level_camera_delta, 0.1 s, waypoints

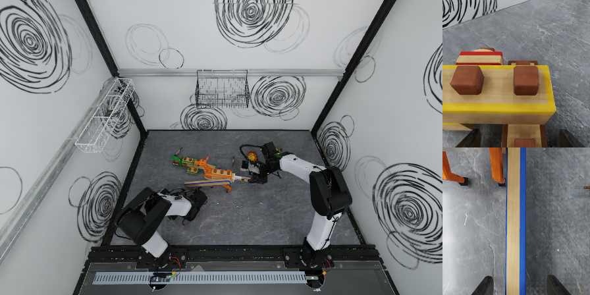R 159 828 482, -52 85 10, 13 -3 99, 46. L -255 861 362, -72 50 48, 56 1 83, 65. Camera 886, 0 77 64, 100 -1 0

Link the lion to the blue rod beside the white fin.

R499502498498500501502 L501499502500502500500
